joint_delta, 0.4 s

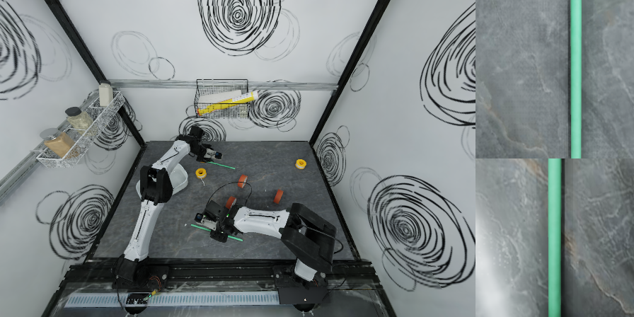R joints 61 100 56 -26 -5 -12, 167 26 38, 9 33 -94, 96 -28 0, 31. L joints -16 153 143 -55 23 92, 559 78 66, 27 -47 -84, -86 27 -43, 30. Camera -57 -54 802, 64 -1 -77, -1 -100 1

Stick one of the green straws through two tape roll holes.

R504537487566500508499 L486546503532494487499
